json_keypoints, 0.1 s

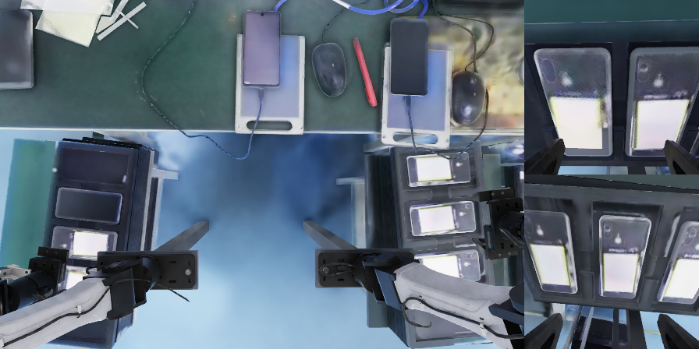R 101 -486 -15, 5 5 -100, -99 -12 -6, 91. L -28 462 -104, 1 0 -100, 99 -13 1, 92. Camera 177 1 705, 3 -2 -100, -1 -100 2
{"right": {"points": [94.5, -491.7, 104.7, 155.4, -479.1, -11.9, 45.9, -492.9, -18.2]}, "left": {"points": [-28.9, 462.4, 15.6, 27.4, 455.2, -104.0, -83.4, 469.4, -104.9]}}

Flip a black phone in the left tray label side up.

{"right": {"points": [96.3, -481.2, 146.2, 162.5, -457.3, 34.0, 52.8, -475.5, 21.3]}, "left": {"points": [-7.7, 453.5, 21.7, 48.8, 446.8, -97.9, -62.5, 458.7, -98.8]}}
